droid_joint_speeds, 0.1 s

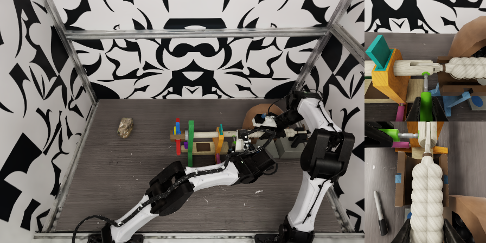R joints -11 121 107 -78 -33 -104, 410 -286 138, 7 54 -84, 100 2 9, 39. L joints -66 136 113 -24 -58 -44, 348 -164 137, 91 1 -42, 2 -100 1, 13. Camera -126 59 882, 63 0 -78, 0 -100 0

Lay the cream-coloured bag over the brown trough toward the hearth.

[0.00, 0.00, 0.01, 0.00, 0.00, 0.01, 0.74, 0.03, 0.04, 0.10, -0.10, 0.05, -0.03, 1.00]
